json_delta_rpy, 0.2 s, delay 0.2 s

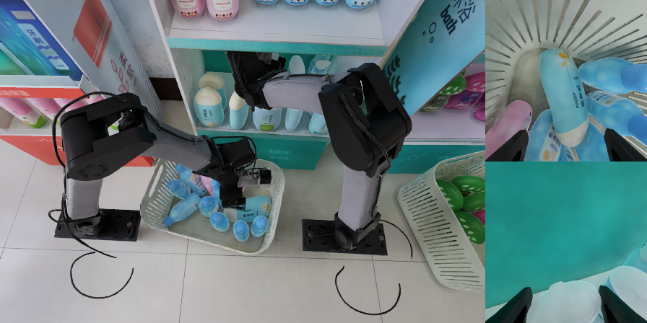R 463 -105 346, 89 -28 -35, -30 -95 -1, 69. L 115 -49 134, -20 -36 -91, -97 -8 24, 76. Camera -99 -64 905, 39 2 -92, 5 -100 0

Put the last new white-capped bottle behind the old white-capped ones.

{"right": {"position": {"x": -4.8, "y": -5.3, "z": -5.1}, "rotation": {"roll": 0.8, "pitch": 3.4, "yaw": -0.3}, "grip": 0.32}}
